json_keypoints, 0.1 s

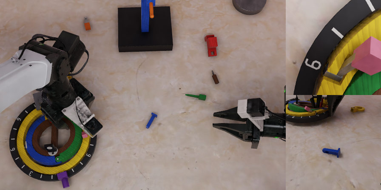R 247 -181 85, 16 96 -22, 99 -16 1, 24. L 275 166 32, -15 -12 -98, -71 71 1, 61. Camera -6 -1 845, 39 0 -92, 0 -100 0
{"right": {"points": [227.6, -296.9, 111.2, 225.2, -177.8, 84.8, 268.5, -184.9, 85.2]}, "left": {"points": [292.4, 180.9, 149.7, 246.3, 194.9, 32.5, 303.7, 137.1, 31.3]}}

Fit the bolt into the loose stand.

{"right": {"points": [227.7, -296.9, 111.0, 225.2, -177.7, 85.0, 268.7, -184.9, 85.4]}, "left": {"points": [289.8, 182.6, 129.3, 242.5, 195.3, 14.1, 292.4, 145.0, 9.9]}}
